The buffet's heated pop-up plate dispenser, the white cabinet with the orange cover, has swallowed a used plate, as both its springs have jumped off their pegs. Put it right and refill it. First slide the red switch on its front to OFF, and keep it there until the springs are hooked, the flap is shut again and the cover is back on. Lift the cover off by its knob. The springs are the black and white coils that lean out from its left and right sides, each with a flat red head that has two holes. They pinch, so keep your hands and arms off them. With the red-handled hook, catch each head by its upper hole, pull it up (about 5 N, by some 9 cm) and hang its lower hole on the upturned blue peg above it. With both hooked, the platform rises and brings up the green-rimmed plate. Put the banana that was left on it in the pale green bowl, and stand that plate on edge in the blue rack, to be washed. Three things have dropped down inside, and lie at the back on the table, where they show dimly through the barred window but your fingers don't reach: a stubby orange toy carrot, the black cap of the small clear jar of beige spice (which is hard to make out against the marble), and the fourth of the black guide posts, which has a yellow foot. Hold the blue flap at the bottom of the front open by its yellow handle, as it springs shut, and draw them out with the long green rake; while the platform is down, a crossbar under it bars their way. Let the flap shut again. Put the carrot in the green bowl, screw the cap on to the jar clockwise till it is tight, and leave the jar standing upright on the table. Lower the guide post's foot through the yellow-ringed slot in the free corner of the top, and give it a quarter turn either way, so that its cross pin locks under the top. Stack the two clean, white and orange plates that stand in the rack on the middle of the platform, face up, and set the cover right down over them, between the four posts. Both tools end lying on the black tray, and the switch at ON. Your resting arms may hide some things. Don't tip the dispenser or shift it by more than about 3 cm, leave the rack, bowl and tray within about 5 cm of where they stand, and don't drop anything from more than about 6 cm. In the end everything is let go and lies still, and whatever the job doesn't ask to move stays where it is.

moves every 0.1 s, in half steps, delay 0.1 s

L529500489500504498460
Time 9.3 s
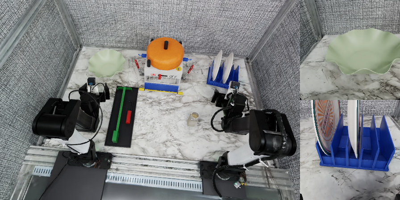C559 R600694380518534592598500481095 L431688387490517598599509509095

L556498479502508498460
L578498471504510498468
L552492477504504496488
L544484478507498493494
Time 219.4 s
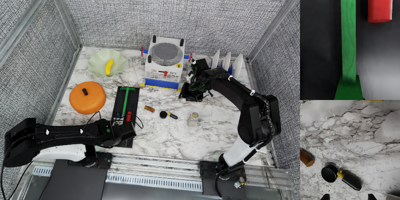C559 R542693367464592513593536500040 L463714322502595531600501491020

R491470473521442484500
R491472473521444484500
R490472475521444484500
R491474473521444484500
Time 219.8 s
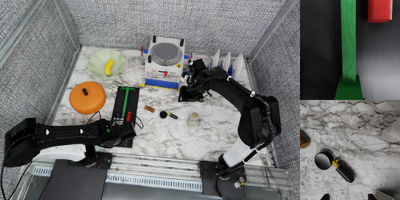C559 R541691363468594510592528527040 L463714322502595531600501491020

R492476475521444484500
R491476473521444484500
R491478473521442484500
R491482473521442484500
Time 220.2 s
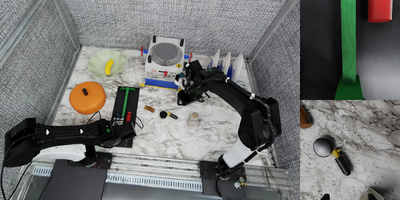C559 R539691359473596508583519553040 L463714322502595531600501491020

R494486474519444484500
R494490474518444482500
R495494472518444482500
R495498470516444482500
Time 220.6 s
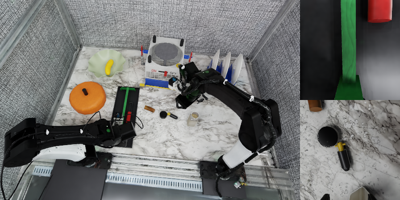C559 R537690356478597508566509575040 L463714322502595531600501491020

R498514476513458487500
R499526484509472491500
R497530492508482495500
R492524499508488497500
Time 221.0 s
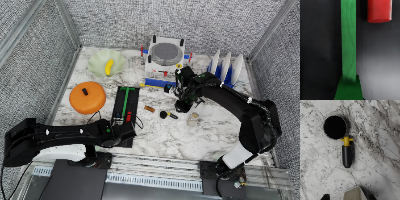C559 R537694353482598508552503585040 L463714322502595531600501491020

R490520503508492499500
R490520501506494499500
R492522499504494498500
R492524499502494498500
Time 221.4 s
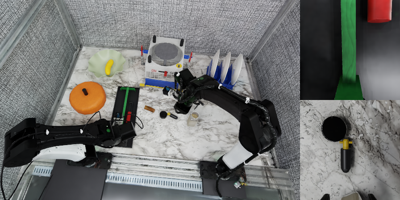C559 R537696354481598510550501587040 L463714322502595531600501491020

R492526497502494498500
R494528497
R495522494
R496514496
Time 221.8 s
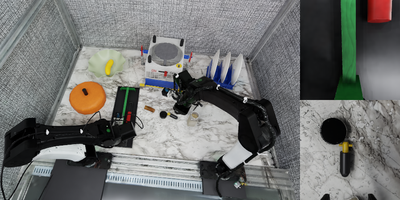C559 R536698354481598511549500587040 L463714322502595531600501491020

R497512494
R497510492
R499512492
R499510494
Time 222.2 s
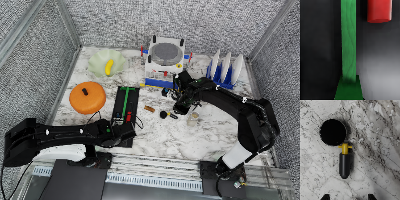C559 R535699354481598511548499588040 L463714322502595531600501491020

R500506496
hold
hold
hold
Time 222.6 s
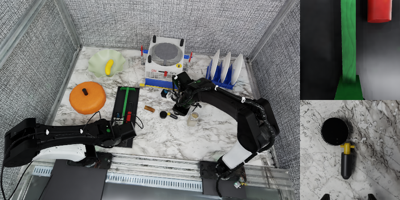C559 R535700354482598511548499588040 L463714322502595531600501491020

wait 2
R498518500
R494534501
R492548501
R488552505
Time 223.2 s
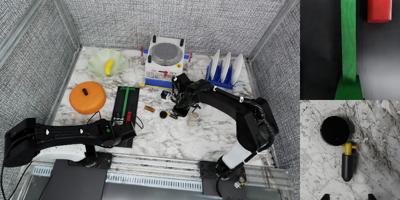C559 R535704353483598509547500588040 L463714322502595531600501491020

R485546509
R485540513
R487524513504502504500
R489518513504504504500
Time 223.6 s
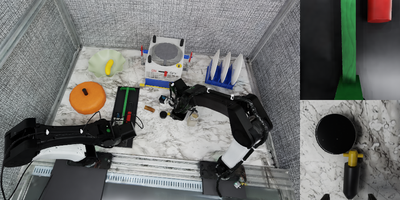C559 R534712353483598509546500589040 L463714322502595531600501491020

R489516511
R493514507
R495516507
R495516507
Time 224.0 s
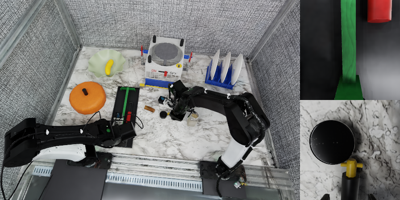C559 R533714353482598510546499589040 L463714322502595531600501491020

R495514507
R494516505
R494516505
R494514505
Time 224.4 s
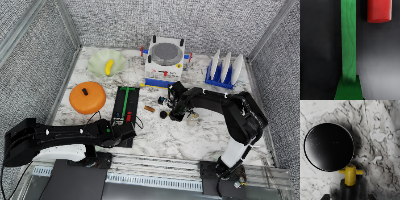C559 R533717354482598510546499589040 L463714322502595531600501491020

R496508502
R498504502
R498500502
hold
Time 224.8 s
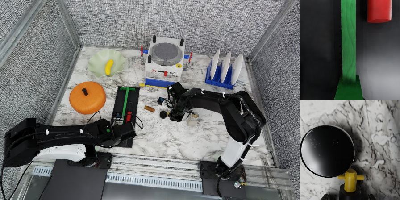C559 R532718354482598510546499589040 L463714322502595531600501491020

R498500502500504500460
R498500502500502500460
R500500500498502500483
R500500500498500500484
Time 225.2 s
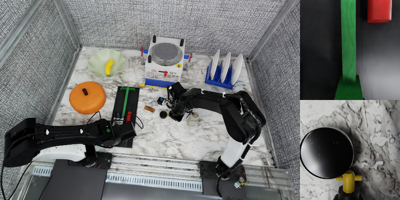C559 R532718354482598511547499588017 L463714322502595531600501491020

R500500500500500500484
R500500500500500500484
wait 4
R500462500
R500422500
R492418521500484500490
R482422542504468502490
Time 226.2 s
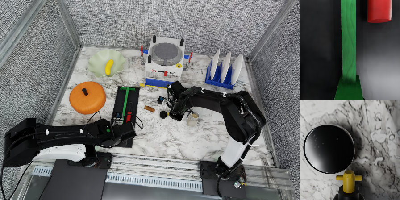C559 R532713355483598509547500588017 L463714322502595531600501491020

R477446552504454502490
R480476548498446500490
R491516529494454499490
R497530512494462499490
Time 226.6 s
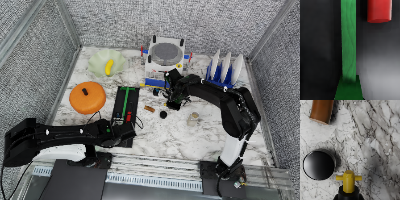C559 R527708365481598508528497596017 L463714322502595531600501491020

R496532502496472500490
R493524507498478504490
R491516513501484506490
R491506515503488508490
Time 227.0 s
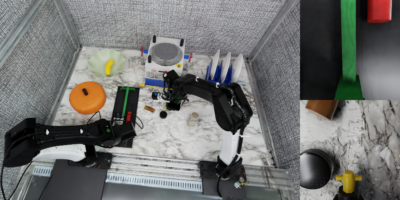C559 R527714365483598503517500598018 L463714322502595531600501491020

R493504513503492508490
R493502513503494508490
R495504509503496506490
R497508506
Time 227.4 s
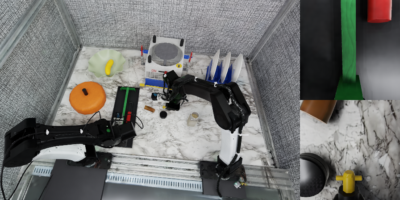C559 R526716366481598504515499599018 L463714322502595531600501491020

R498512504
R500512500
R500510498
R502504498
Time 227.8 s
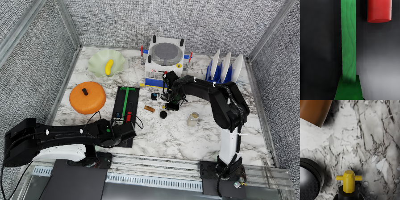C559 R526717367481598504515499599018 L463714322502595531600501491020

hold
hold
hold
hold
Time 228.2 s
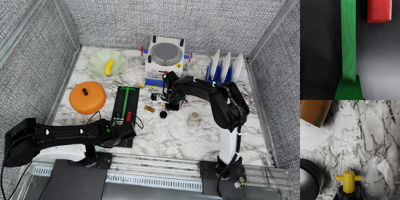C559 R526718367481598504515499599018 L463714322502595531600501491020

hold
hold
hold
hold
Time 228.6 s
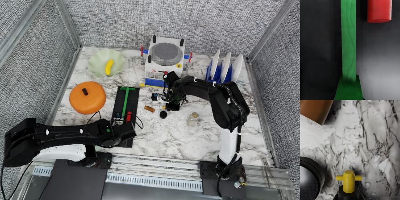C559 R526718366480598503514500599018 L463714322502595531600501491020

hold
hold
R500498500500500500527
R500498500500500500527
R500498500500500500522
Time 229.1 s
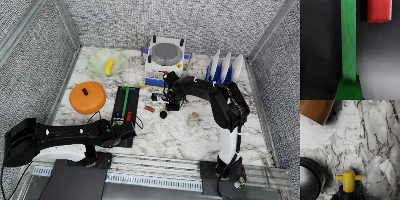C559 R526718366480598503514500599043 L463714322502595531600501491020

hold
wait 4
R500458500
R500418500
R500396500498514500500
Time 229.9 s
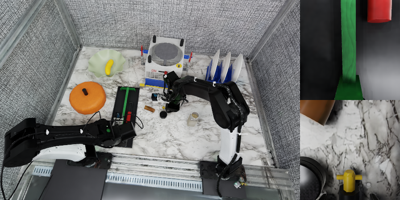C559 R526716366481598501514501599043 L463714322502595531600501491020

R500386498496526502500
R505412489490540503500
R508444481484548501500
R510466479480554500500
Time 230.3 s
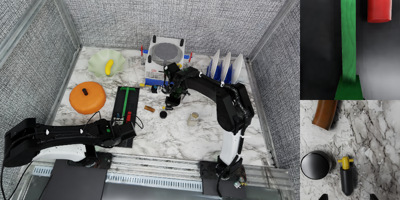C559 R526703367479598502526503596043 L463714322502595531600501491020

R509470483480558500500
R503464490482560502500
R501462492484562503500
R501464492484562503500
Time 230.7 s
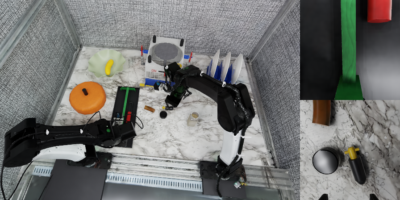C559 R527702364481598497550513585043 L463714322502595531600501491020

R501462492484562503500
R501458494486560503500
R500456496486560503500
R501456494488560503500
